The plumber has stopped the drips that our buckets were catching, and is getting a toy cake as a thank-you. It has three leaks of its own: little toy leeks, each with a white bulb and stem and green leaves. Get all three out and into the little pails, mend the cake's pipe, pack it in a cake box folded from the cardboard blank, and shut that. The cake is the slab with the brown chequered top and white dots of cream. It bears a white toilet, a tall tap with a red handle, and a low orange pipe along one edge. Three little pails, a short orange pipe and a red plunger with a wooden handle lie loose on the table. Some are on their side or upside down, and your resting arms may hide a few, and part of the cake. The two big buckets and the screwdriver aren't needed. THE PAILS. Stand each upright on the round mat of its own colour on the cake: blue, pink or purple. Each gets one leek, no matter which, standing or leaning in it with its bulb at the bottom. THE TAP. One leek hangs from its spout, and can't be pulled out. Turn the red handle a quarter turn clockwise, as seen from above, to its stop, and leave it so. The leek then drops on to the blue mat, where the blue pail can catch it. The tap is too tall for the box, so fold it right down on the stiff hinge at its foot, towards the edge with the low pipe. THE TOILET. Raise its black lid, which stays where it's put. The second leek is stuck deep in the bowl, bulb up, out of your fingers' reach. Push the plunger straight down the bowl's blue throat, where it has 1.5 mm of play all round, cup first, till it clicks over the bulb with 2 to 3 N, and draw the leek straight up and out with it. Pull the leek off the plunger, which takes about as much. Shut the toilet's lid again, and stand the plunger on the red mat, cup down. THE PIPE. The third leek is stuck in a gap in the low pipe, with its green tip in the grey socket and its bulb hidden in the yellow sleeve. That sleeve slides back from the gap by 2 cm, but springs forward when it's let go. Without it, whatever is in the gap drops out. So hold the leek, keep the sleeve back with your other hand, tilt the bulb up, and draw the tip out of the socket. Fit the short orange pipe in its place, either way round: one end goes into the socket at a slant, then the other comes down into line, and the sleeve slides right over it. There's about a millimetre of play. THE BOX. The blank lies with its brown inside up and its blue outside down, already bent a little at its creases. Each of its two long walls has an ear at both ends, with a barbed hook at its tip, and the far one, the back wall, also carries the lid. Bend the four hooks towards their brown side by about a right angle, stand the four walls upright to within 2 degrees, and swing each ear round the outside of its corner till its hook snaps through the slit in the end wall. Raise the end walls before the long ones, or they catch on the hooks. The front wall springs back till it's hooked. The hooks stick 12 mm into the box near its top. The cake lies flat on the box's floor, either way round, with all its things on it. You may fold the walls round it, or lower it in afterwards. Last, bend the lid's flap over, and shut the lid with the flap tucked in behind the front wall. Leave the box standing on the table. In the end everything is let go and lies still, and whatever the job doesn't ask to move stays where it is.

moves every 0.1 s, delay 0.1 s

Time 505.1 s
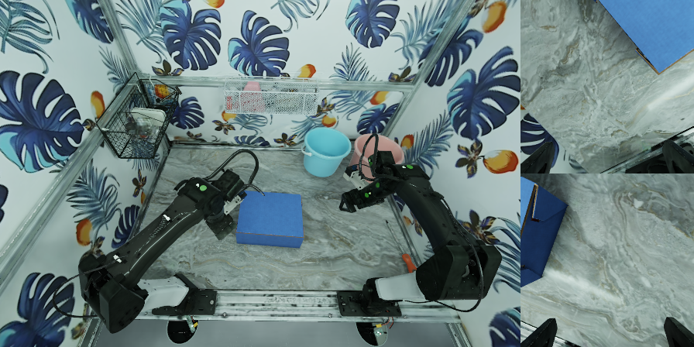C551 R585665355482596524594509534093 L460664337491595529568527432092

R533495497498510492500 L480495510495493486500
R518499495497505495500 L482496515496493485500
R508500494497502497500 L488498515497494485500
R505499495 L490499520498494484500
